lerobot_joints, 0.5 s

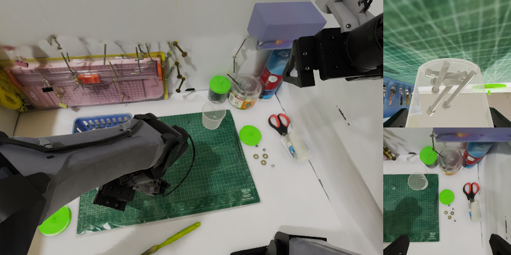R joints -14 77 99 -83 -5 -13, 280 -280 310, 48 -2 -88, 0 -100 2, 92. L joints -47 107 65 -71 -33 51, 228 129 51, 17 63 -76, -97 26 0, 87. Camera 50 -14 558, 50 -14 -85, -16 -98 6
{"right_j1.pos": -13.8, "right_j2.pos": 77.1, "right_j3.pos": 99.4, "right_j4.pos": -83.5, "right_j5.pos": -5.2, "right_j6.pos": -12.6, "right_grip.pos": 100, "left_j1.pos": -46.6, "left_j2.pos": 107.3, "left_j3.pos": 64.6, "left_j4.pos": -71.0, "left_j5.pos": -32.9, "left_j6.pos": 51.1, "left_grip.pos": 95}

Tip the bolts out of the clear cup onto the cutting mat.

{"right_j1.pos": -13.8, "right_j2.pos": 77.1, "right_j3.pos": 99.4, "right_j4.pos": -83.5, "right_j5.pos": -5.2, "right_j6.pos": -12.6, "right_grip.pos": 100, "left_j1.pos": -46.3, "left_j2.pos": 107.3, "left_j3.pos": 64.4, "left_j4.pos": -70.2, "left_j5.pos": -32.1, "left_j6.pos": 51.3, "left_grip.pos": 96}
